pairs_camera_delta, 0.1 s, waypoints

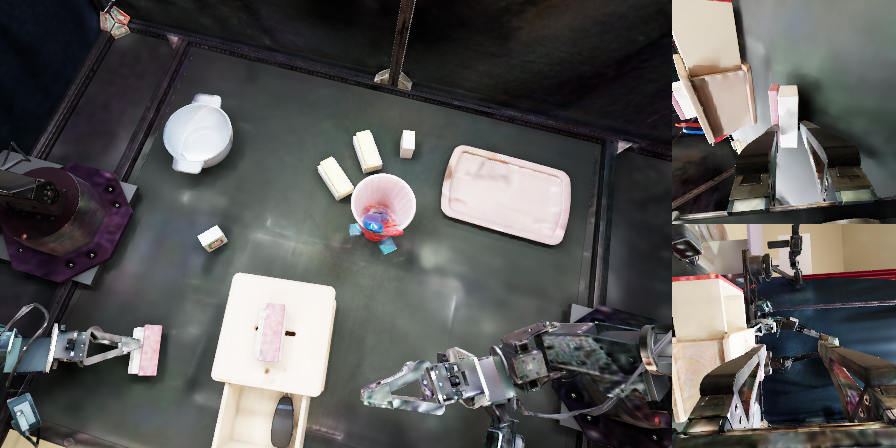R 40 193 482, -97 24 -7, -2 -33 -94, 58. L -316 189 665, 82 22 53, -57 28 78, 20. Camera 723, 0 -33 -94

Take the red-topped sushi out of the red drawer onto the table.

R: position x=+0 y=+0 z=+0 rotation rx=+0.2 ry=+0.3 rz=+0.0 grip=-1 | L: position x=+2 y=-3 z=+2 rotation rx=+0.5 ry=+0.3 rz=-0.5 grip=-11
